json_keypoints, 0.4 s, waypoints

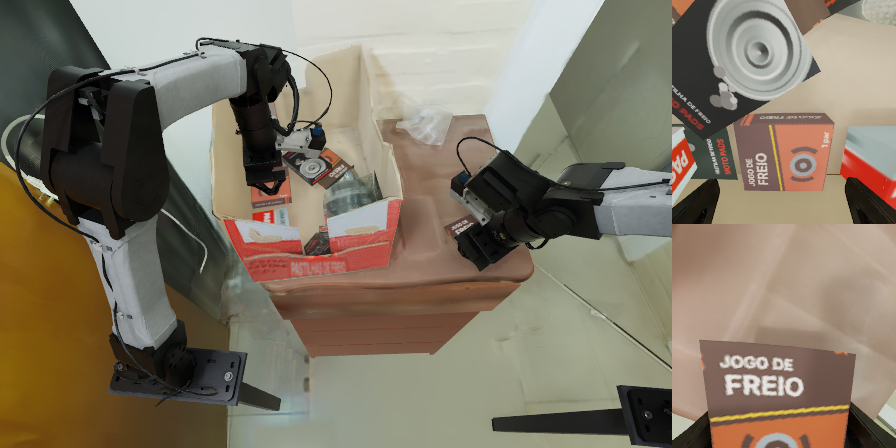R 266 -98 38, 28 12 -95, 63 -77 9, 77. L 372 303 66, -1 1 -100, -97 -24 1, 92. Camera -56 113 649, 48 8 -87, 9 -100 -4
{"right": {"points": [231.4, -112.4, 151.8, 234.9, -61.1, 33.1, 296.2, -135.6, 42.3]}, "left": {"points": [373.6, 301.8, 186.1, 317.8, 289.1, 66.7, 426.6, 316.5, 65.6]}}

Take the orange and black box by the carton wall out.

{"right": {"points": [230.8, -112.6, 155.3, 242.2, -68.7, 38.1, 289.3, -126.3, 44.9]}, "left": {"points": [373.6, 302.4, 185.2, 317.5, 289.7, 65.9, 426.2, 317.3, 64.5]}}
